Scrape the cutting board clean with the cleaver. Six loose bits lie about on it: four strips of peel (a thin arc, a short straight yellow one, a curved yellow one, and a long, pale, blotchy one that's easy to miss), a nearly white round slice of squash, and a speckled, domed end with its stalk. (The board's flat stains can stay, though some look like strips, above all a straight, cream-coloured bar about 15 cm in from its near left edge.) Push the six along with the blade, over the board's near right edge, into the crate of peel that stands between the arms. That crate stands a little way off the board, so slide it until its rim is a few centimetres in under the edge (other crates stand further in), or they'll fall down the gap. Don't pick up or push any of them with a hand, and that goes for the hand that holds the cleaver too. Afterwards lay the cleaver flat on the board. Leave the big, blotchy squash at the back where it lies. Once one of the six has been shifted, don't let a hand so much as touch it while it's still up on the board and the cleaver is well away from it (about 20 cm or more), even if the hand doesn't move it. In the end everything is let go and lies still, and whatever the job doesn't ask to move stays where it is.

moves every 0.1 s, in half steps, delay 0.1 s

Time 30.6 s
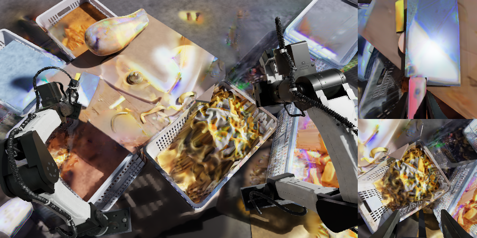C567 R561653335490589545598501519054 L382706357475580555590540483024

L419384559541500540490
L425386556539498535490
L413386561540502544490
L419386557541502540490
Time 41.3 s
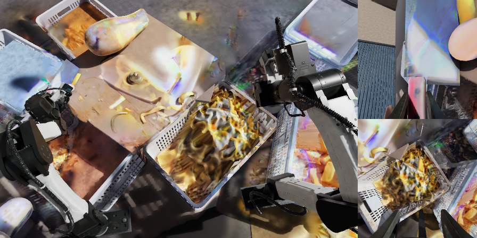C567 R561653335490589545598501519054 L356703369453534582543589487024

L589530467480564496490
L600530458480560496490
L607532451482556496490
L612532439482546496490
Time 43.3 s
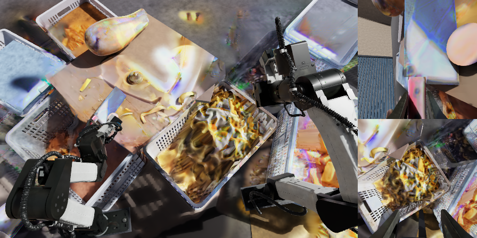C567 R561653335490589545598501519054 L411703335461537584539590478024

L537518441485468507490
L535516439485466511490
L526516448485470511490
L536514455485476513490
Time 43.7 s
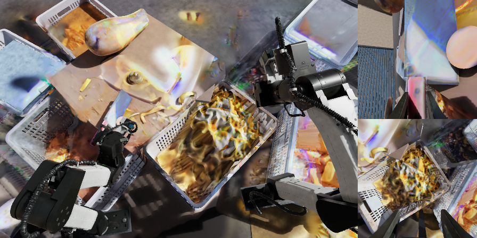C567 R561653335490589545598501519054 L422703330453537580540590483024

L538512455485478515490
L550510456487484517490
L554510458487492517490
L543512462489496517490
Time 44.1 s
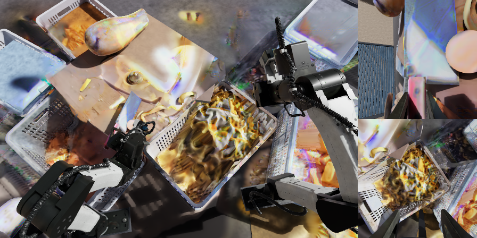C567 R561653335490589545598501519054 L435703326450537579541590484024

L535512465488498519490
L537514467488504521490
L541516467488510521490
L541518465488514521490
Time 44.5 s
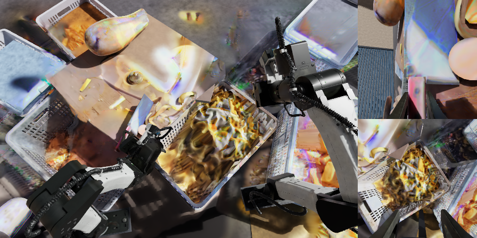C567 R561653335490589545598501519054 L446704323454536581540590483024

L539518465488516523490
L539516463488518523490
L539514463488520523490
L541512463490522523490
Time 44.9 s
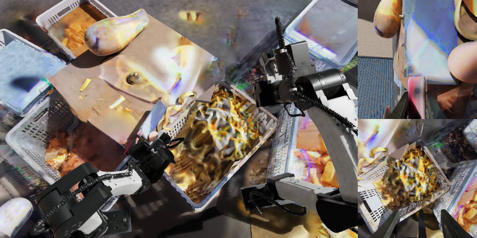C567 R561653335490589545598501519054 L457706319464536586538590479024

L539510463490522523490
L510470495494512518490
L482430527497504512490
L453408560499498510490
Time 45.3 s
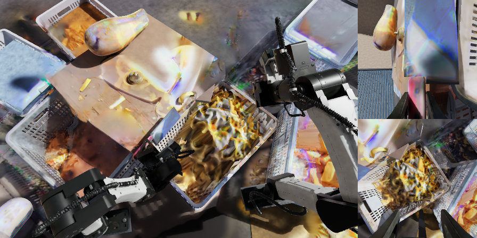C567 R561653335490589545598501519054 L465706315475537589534590472024

L439398579499496508490
L443420581497498510490
L455438579495504512490
L466446571495508510490
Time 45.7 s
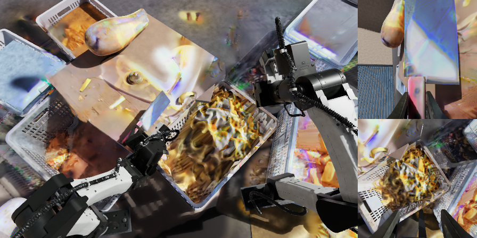C567 R561653335490589545598501519054 L456694327470536588537590475024

L466448573498508506490
L465446579500508502490
L465444579502506500490
L465454581502506502490
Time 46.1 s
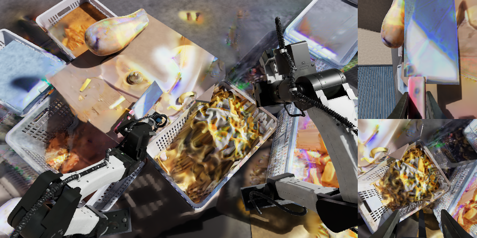C567 R561653335490589545598501519054 L448690337469539587536589473024

L463466583502506502490
L463480583500506504490
L459484583500506504490
L461480585500508504490
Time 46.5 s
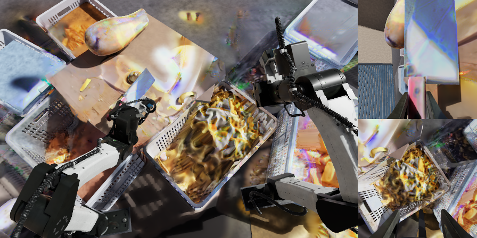C567 R561653335490589545598501519054 L440688349468539587538589474024

L461476587504508502490
L458472589504508500490
L456474589504506500490
L459474587504506502490
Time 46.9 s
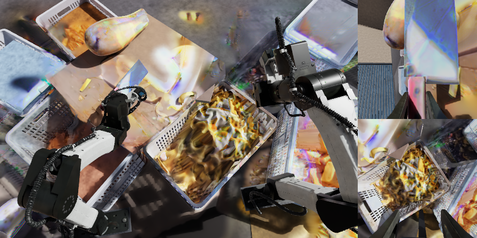C567 R561653335490589545598501519054 L432688360467539586539589474024

L457474587504506502490
L455478584504508504490
L455478581504506504490
L469480560502508504490
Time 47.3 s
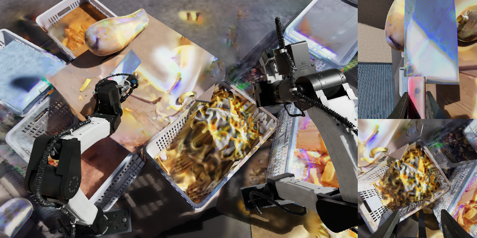C567 R561653335490589545598501519054 L425688373466538586539589476024

L476478552502508502490
L480480546500508502490
L478482546500506504490
L477488540498504504490
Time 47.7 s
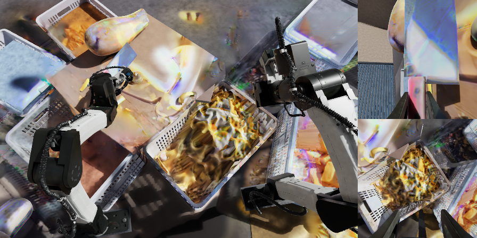C567 R561653335490589545598501519054 L420686380466537587540589478024

L477492530496504504490
L482494527496506504490
L482492525496506504490
L484492525496506504490
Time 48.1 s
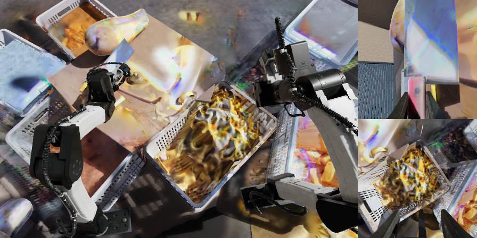C567 R561653335490589545598501519054 L418686384466536587540589479024

L484490525496506504490
L484492525496504504490
L486492519496504504490
L489492513494504503490
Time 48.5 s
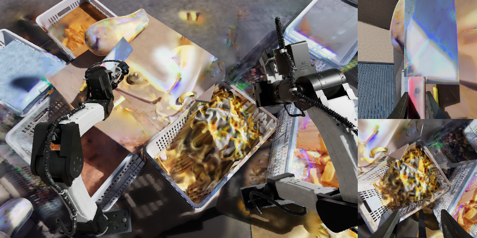C567 R561653335490589545598501519054 L416686386466536587540589479024

L491492509494506503490
L491490509496506504490
L491488509496506504490
L491488509498504504490
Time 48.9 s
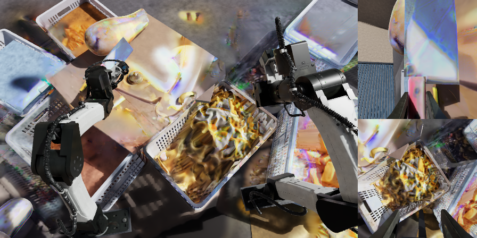C567 R561653335490589545598501519054 L416687386466537587540589478024

L493490509
L496494506
hold
hold
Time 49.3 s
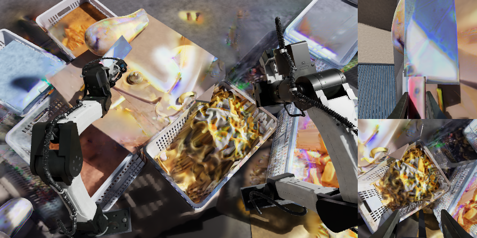C567 R561653335490589545598501519054 L415685388467537587538589477024

hold
hold
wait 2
L502514500498502502490
L504528500494506505490
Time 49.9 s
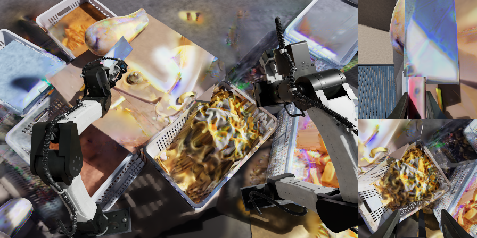C567 R561653335490589545598501519054 L415686387467537587538589476024

L504544500494506503490
L502552500498504504490
L500554500
L500552498
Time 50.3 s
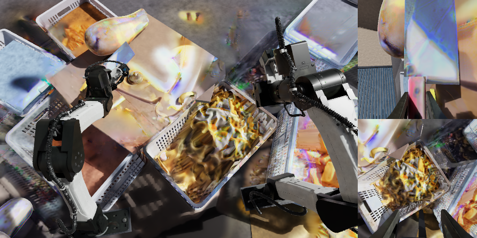C567 R561653335490589545598501519054 L416692388468541586536589471024

L501544494
L501540494
L501532492504500500490
L499528492
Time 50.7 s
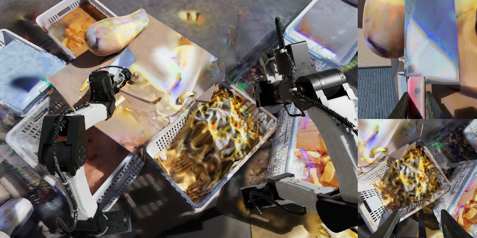C567 R561653335490589545598501519054 L416700388468541586535589471024

L501528488500500500490
L501530484498500500490
L508530479496500502490
L512534473494498501490
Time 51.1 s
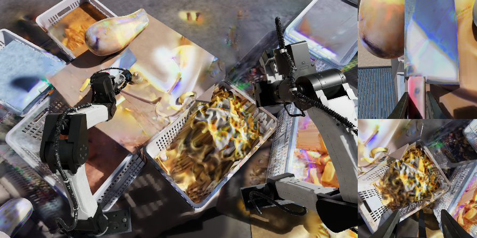C567 R561653335490589545598501519054 L416702388468540586535589471024

L525534468492496501490
L535534463492492501490
L552534452490488503490
L567532445490486503490
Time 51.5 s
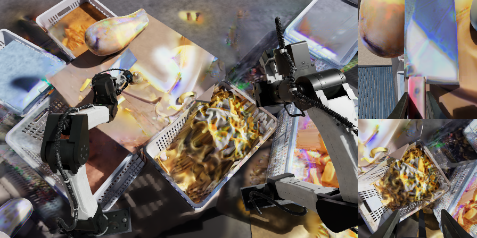C567 R561653335490589545598501519054 L417702387467539586536589473024

L580532436488486505490
L582530429488484505490
L554530436486486505490
L554528434486488505490
